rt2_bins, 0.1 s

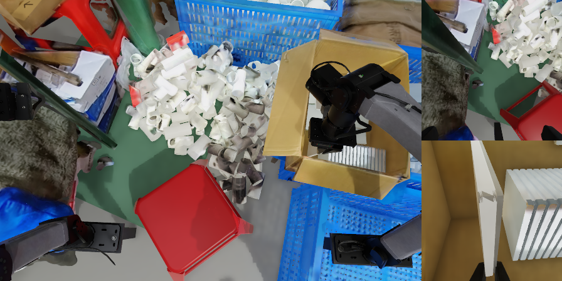R 248 -243 122, -23 -5 -97, -14 -99 9, 10. L 277 447 311, 50 0 -87, 2 -100 1, 92. Camera 46 27 794, 31 3 -95, 4 -100 -2

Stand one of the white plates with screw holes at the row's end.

0 128 128 128 128 128 128 255 128 128 128 128 128 128 0
